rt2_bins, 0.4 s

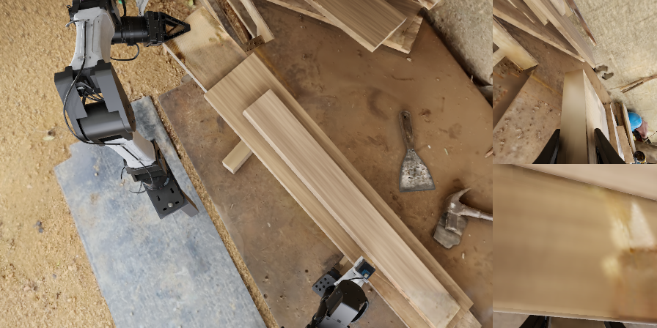R 301 -143 39, 62 27 -74, 36 -93 -5, 45. L 234 539 227, 91 -24 -33, 16 -54 83, 34. Camera 106 5 1004, 12 22 -97, 87 -49 0

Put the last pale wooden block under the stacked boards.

0 128 128 128 128 128 128 253 127 128 128 128 128 128 255
